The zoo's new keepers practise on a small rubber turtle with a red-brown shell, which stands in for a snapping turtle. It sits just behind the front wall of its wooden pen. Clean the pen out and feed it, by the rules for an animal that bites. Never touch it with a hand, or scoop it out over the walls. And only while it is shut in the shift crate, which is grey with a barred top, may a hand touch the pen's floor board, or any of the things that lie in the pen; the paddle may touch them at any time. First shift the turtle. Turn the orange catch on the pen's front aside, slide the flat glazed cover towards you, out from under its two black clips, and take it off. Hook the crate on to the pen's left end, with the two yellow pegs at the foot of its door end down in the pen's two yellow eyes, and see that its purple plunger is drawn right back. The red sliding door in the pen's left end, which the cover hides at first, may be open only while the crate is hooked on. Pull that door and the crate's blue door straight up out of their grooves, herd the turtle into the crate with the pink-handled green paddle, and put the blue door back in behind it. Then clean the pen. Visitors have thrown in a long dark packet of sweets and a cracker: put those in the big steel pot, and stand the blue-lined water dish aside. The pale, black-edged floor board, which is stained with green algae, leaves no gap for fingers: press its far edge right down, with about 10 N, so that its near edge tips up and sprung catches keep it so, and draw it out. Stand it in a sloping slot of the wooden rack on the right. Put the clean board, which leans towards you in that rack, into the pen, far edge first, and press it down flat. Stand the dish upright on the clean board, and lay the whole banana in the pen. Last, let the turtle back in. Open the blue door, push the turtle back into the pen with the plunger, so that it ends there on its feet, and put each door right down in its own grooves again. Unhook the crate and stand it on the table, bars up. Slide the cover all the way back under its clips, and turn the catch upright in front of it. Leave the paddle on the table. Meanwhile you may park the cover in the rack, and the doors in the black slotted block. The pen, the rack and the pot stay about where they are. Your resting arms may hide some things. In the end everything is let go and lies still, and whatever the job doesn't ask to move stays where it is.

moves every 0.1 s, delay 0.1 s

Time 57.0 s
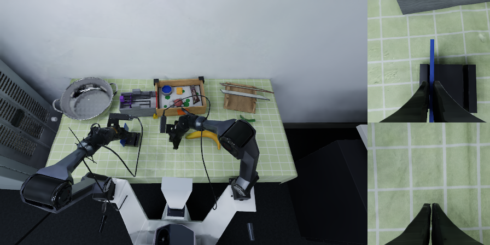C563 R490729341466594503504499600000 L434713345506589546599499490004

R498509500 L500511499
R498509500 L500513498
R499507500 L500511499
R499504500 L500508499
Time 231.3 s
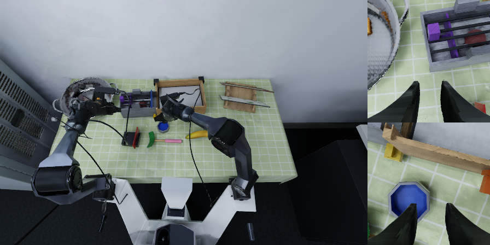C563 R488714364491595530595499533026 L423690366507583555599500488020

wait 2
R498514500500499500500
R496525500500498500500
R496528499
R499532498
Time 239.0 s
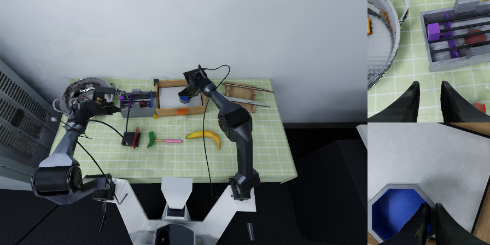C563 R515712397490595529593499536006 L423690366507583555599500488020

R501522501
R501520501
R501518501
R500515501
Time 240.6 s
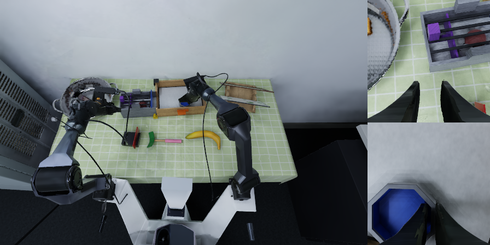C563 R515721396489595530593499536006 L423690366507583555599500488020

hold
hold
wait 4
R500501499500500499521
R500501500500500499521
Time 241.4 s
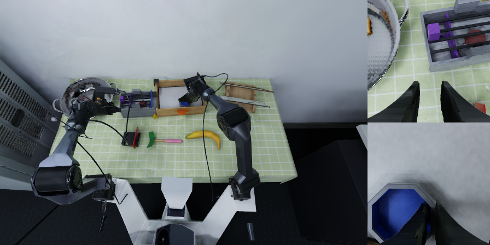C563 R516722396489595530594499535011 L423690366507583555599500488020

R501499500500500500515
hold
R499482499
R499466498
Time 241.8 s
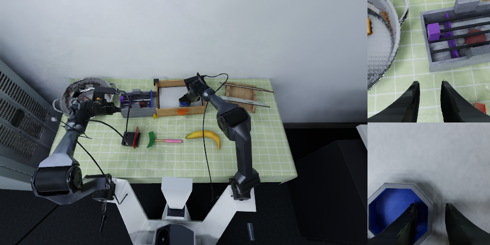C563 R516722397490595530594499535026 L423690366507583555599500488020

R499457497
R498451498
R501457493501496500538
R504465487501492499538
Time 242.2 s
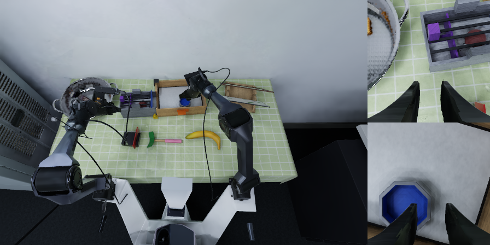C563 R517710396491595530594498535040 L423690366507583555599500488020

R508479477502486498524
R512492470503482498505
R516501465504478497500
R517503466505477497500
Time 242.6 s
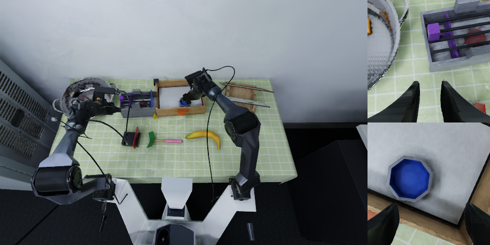C563 R520708386489595529585494552064 L423690366507583555599500488020

R511498479505483499500
R511498479506483499500
R513499475506481499500
R510499480505485499500
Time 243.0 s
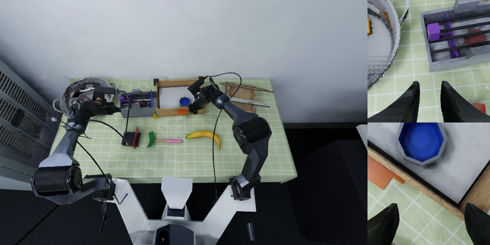C563 R526710377486595529572489568064 L423690366507583555599500488020

R511500478505483499500
R512500475506481499500
R510499481505485500500
R511500479505484499500
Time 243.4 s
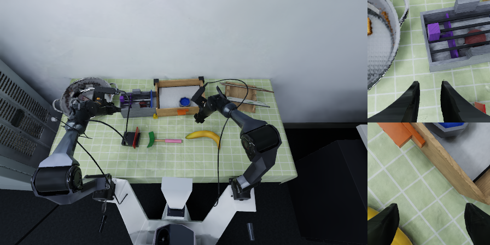C563 R530712368482594529556486581064 L423690366507583555599500488020

R512500476505483499500
R510499480505485499500
R509500482505485499500
R508499484505487499500
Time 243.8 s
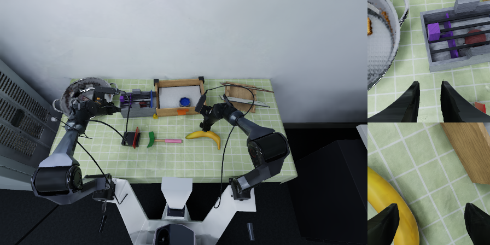C563 R534714360479594529542482589064 L423690366507583555599500488020

R508499484504487499500
R506499487503489500500
R504497493503493501500
R503496495503495501500
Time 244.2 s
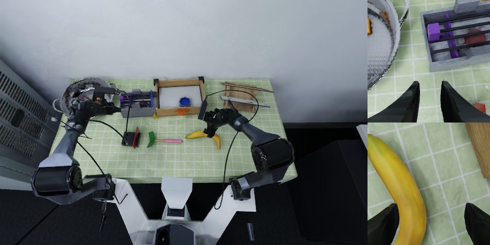C563 R536716354477593527529480593064 L423690366507583555599500488020

R503496496503496501500
R503497495503495501500
R502497495503495501500
R502497495503496500500
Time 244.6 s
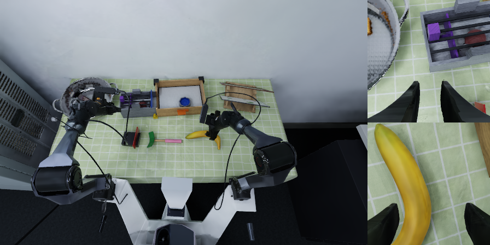C563 R538716352476593528524478595064 L423690366507583555599500488020

R502497495502496500500
R502496497502497501500
R501495500
R499495501
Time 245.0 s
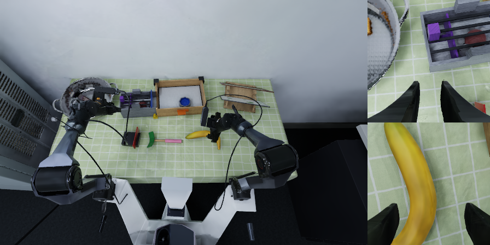C563 R539716350476593528519477595064 L423690366507583555599500488020

R499495502
R499495502
R499495502
R499496502
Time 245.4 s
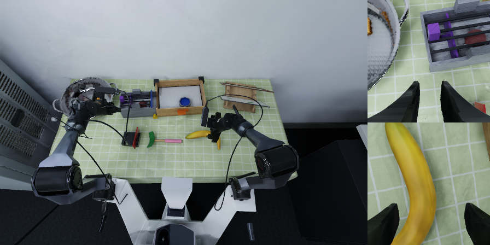C563 R539716350475593528519476595064 L423690366507583555599500488020

R499497501
R499498501
hold
hold
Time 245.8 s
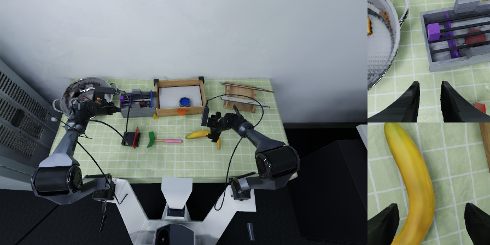C563 R538715350474592529520476595064 L423690366507583555599500488020

hold
R500512500
R499522500
R500525500
R501526499
R501524499
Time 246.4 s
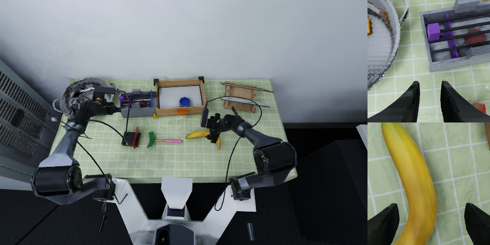C563 R538721351474592529520476595064 L423690366507583555599500488020

R501522499
R501519499
R502516498
R502513498
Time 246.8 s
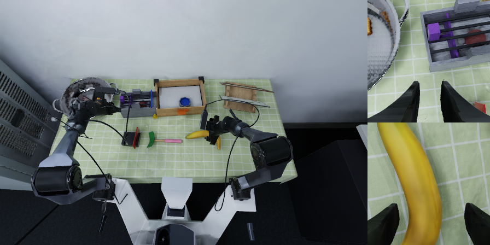C563 R538725351473592529520475595064 L423690366507583555599500488020

R502513497
R502513497
R502514497
R502514497
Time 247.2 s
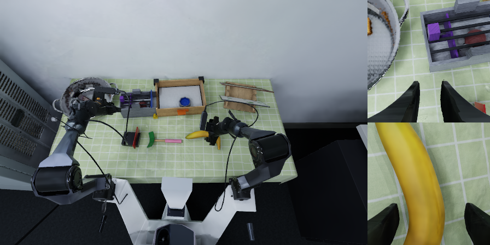C563 R538728351473592530520475595064 L423690366507583555599500488020

R502511497
R502508497
R502506496
R502506496
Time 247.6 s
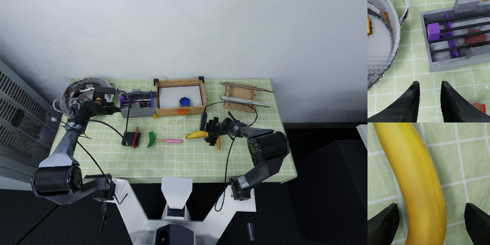C563 R538729351473592530520475595064 L423690366507583555599500488020

R502506496
R502506496
R502505497
R501503498
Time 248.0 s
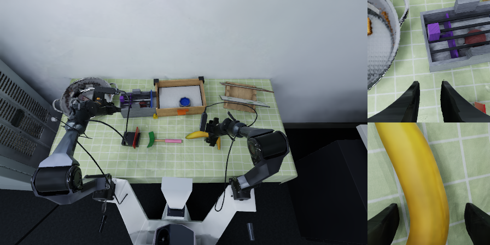C563 R538730351474592529520476595064 L423690366507583555599500488020

R500502499
hold
hold
hold
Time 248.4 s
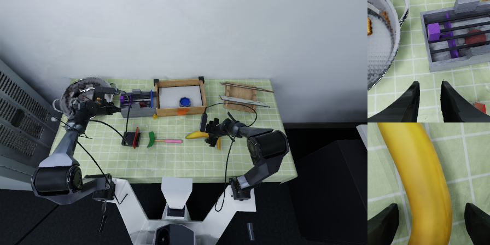C563 R538731350474592529520476595064 L423690366507583555599500488020

hold
R500500500500500500465
R500500500500500500465
R500500500500500500479
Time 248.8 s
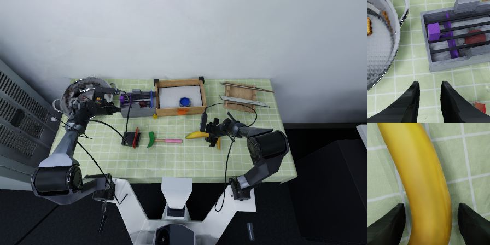C563 R538731350474592529520476595037 L423690366507583555599500488020

R500500500500500500493
R500500500500500500493
R500500500500500500494
R500483500500500500504
R500467500
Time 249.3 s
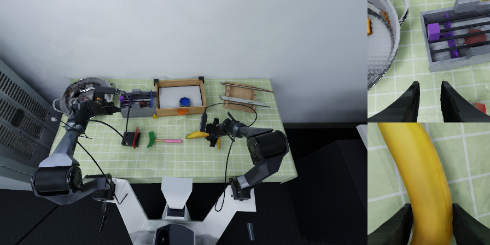C563 R539730351475592529521475595036 L423690366507583555599500488020

R499455500
R499451499
R500466499
R501481499
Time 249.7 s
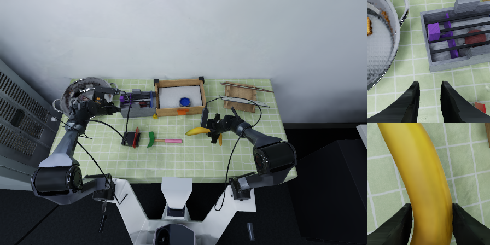C563 R538717350474592529520476595036 L423690366507583555599500488020

R501492500
R500494501
R500495502
R500497502
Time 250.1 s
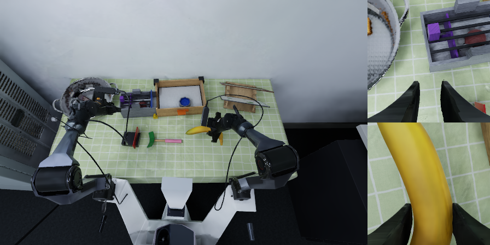C563 R538716350474592529520476595036 L423690366507583555599500488020

hold
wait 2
R495493512500501500500
R490486525500503500500
R490487525500503500500
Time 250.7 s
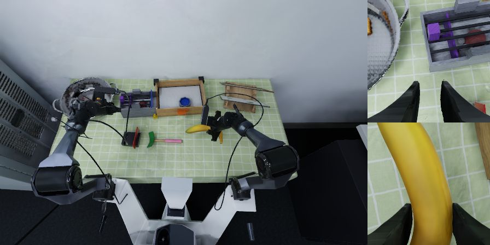C563 R537712354474592530521475594036 L423690366507583555599500488020

R490488527499504500500
R489488528498503500500
R487486533498504500500
R490489526499503500500
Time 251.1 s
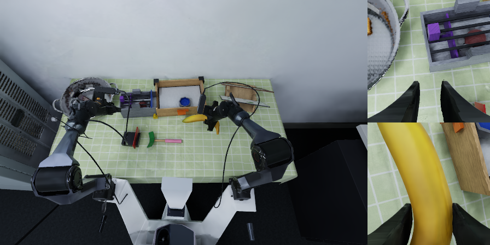C563 R533707365475592531525475593036 L423690366507583555599500488020

R489491527499503499500
R488491530498503499500
R486489535498504500500
R490492527499503500500
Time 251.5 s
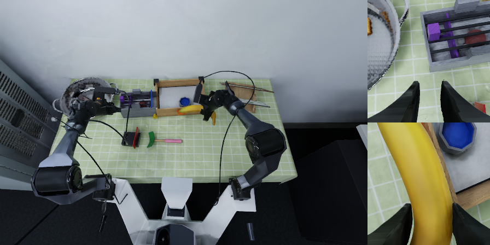C563 R529702375477592532528475593036 L423690366507583555599500488020

R489496528
R487498532499502499500
R485499538
R488500530
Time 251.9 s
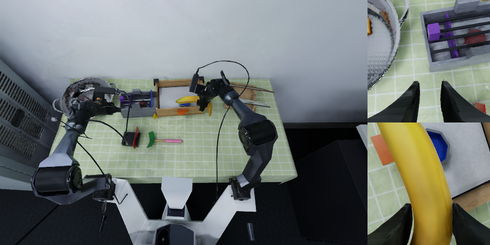C563 R525700386477592533530474592036 L423690366507583555599500488020

R488503530
R486506532
R484507537
R488507527
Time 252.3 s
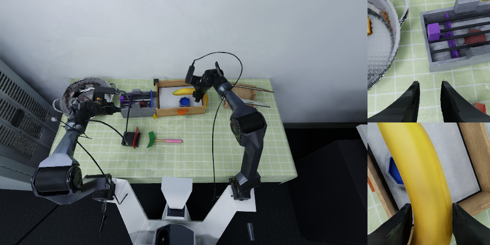C563 R521700398478592533531475592036 L423690366507583555599500488020

R490507524
R491507522
R492506519
R493507515
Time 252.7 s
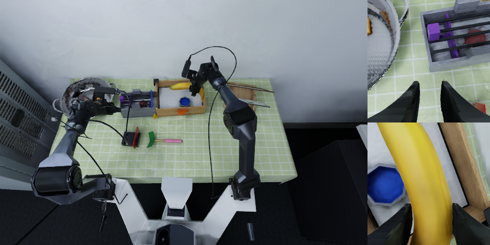C563 R518701406478592533531475592036 L423690366507583556599500488020

R494507513
R494507512
R496507508
R497508506
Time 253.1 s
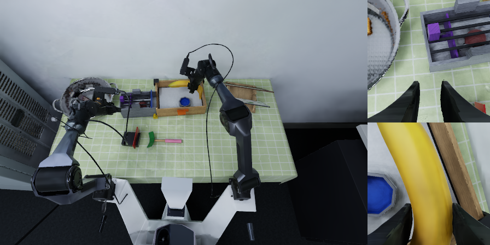C563 R516702410478592532531475592036 L423690366507583556599500488020

R497509505
R497510505
R497511505
R497511505
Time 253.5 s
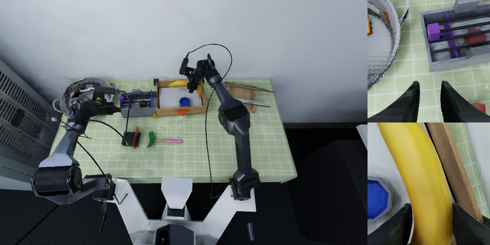C563 R516705411478592532531476592036 L423690366507583556599500488020

R498508504
R498505503
R498503502
R498502502
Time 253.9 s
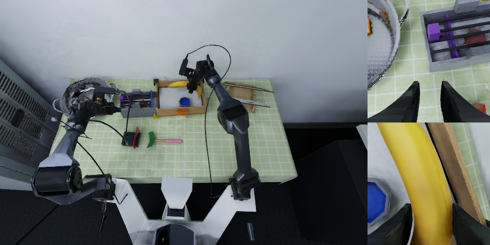C563 R515706412478592531531476592036 L423690366507583556599500488020

R499502501
R499502501
R499502501
R499502501
R499502501
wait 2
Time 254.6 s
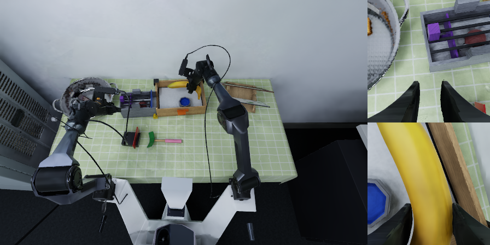C563 R515707412478592531531476592036 L423690366507583556599500488020

hold
hold
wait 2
R500512500
R500522500
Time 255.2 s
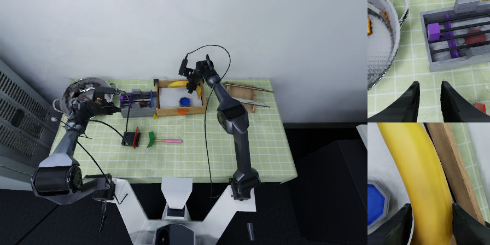C563 R515707412478592532531476592036 L423690366507583556599500488020

R499523500500499501500
R499522500
R499518501
R498515501
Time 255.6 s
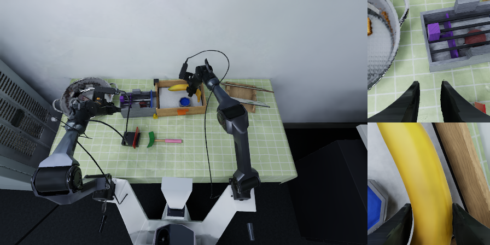C563 R515715412479592532531475592036 L423690366507583556599500488020

R498513500
R498511500
R498508500
R498507500
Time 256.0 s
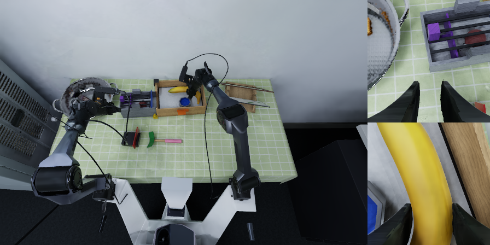C563 R515719412478592532531475592036 L423690366507583556599500488020

R498508499
R498509499
R498507499
R499504500
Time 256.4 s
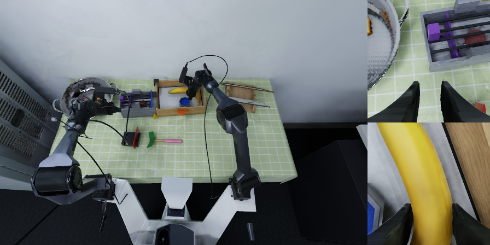C563 R515721412478592532531475592036 L423690366507583556599500488020

R499502499
R499502499
R498501499
R498501499
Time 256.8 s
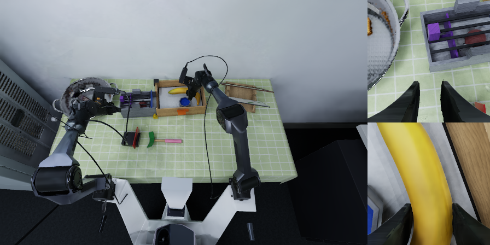C563 R515721412478592532531475592036 L423690366507583556599500488020

R499501499
hold
hold
hold
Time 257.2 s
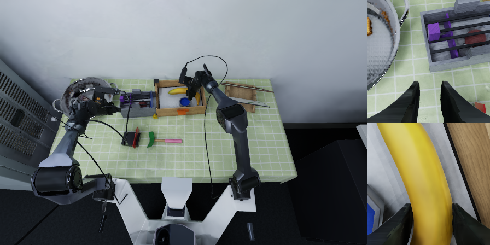C563 R515721412478592532530475592036 L423690366507583556599500488020

hold
R500501499500500500517
R500501499500500500517
R500499499500500500510
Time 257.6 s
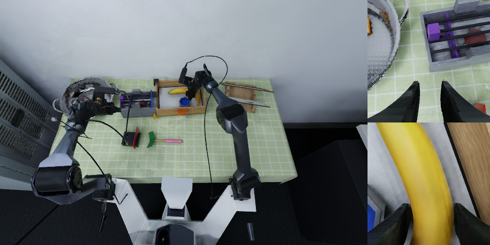C563 R515722412477592532530476592051 L423690366507583556599500488020

R501498500
R501483500
R501468499
R500468499
